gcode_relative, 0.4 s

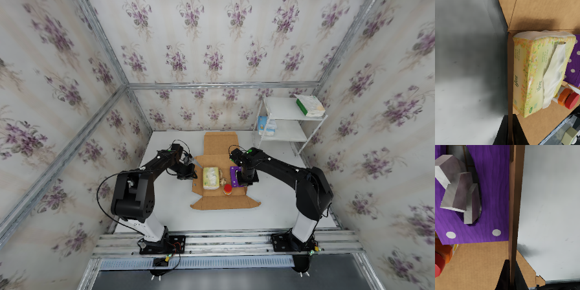R 254 -107 80, -6 -9 -99, 2 -100 9, 3. L 309 176 68, 0 -55 -84, 0 -84 55, 3. Camera -56 59 788, 64 -1 -77, -2 -100 1

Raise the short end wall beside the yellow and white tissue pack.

T1 G91 G1 X0.0 Y0.0 Z0.0 A0.0 B0.0 C0.0 S0.0
T2 G91 G1 X-0.7 Y-16.0 Z5.2 A13.1 B-0.3 C0.1 S0.0
